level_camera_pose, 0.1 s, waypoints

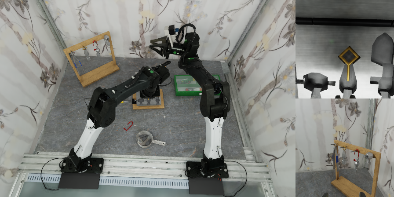R 32 561 656, -98 -9 16, 16 0 99, 31. L 15 798 508, -5 97 25, 100 3 8, 10. Camera 903, 1 85 53, 100 -1 0
R508640414402491516516500599031 L504699377495597525600503508010

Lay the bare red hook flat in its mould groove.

R508640414402491516516500599030 L504695377498596527600500508010
